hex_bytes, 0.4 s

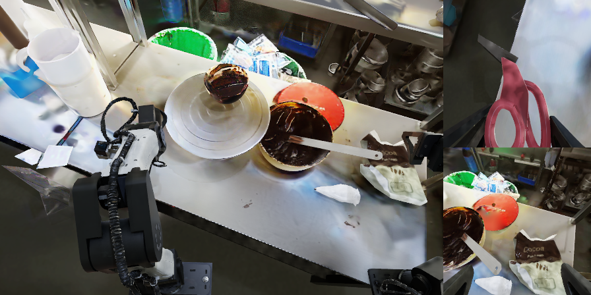R 447 449 265, 1 57 82, 100 0 -1, 94. L -253 681 285, -54 84 3, 9 3 100, 62. Camera 745, 1 89 46, 100 -1 0

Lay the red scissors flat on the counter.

8008008008008008000004DF4AE5E869987B908617
